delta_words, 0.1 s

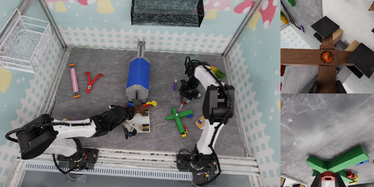R 260 876 446, -15 96 -25, 87 0 -50, 19. L -32 851 382, 53 54 65, -71 71 -1, 24. Camera 944, 1 87 49, 100 -1 0

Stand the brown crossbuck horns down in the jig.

R right 0 close 19 L down 8 tipaway 0 close 24
